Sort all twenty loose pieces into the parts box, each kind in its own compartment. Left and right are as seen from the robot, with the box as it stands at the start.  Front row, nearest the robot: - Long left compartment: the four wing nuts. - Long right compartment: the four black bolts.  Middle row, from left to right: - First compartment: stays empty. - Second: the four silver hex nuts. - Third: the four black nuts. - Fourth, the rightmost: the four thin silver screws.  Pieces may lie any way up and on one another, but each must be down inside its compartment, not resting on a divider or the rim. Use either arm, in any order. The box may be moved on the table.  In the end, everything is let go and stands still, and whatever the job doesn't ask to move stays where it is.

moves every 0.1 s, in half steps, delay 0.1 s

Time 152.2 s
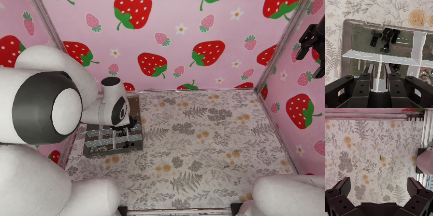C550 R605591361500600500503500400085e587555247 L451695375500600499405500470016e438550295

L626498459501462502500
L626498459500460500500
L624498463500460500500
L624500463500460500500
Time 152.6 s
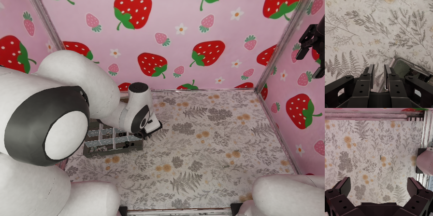C550 R605591361500600500503500400085e587555247 L478695366500600500418500443016e444550293

L626500461500460500500
L627500463498460501500
L627500463498460501500
L624502465500460503500
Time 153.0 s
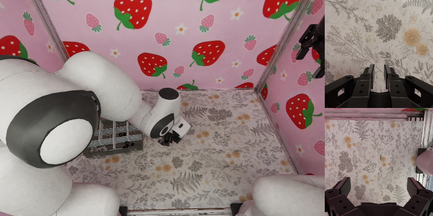C550 R605591361500600500503500400085e587555247 L505695357500600500439500421016e448552297

L624502463501460502500
L624500463501460502500
L625500464500460500500
L625502467500460503500
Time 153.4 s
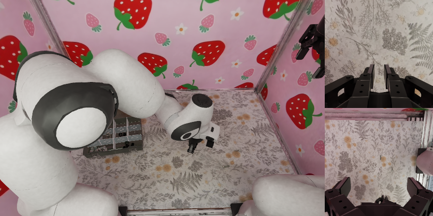C550 R605591361500600500503500400085e587555247 L531695349500600500466500406016e455556306

L625512467501462502500
L627518466501462502500
L612526469501464502500
L599528476501468502500
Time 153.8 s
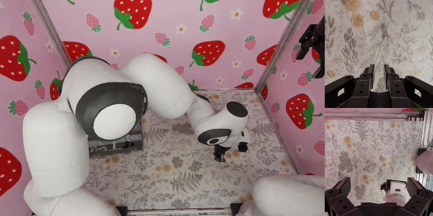C550 R605591361500600500503500400085e587555247 L558698340500600499495499400016e467564313

L566518488501480502500
L540510493501488502500
L511502502500494500500
L504500502
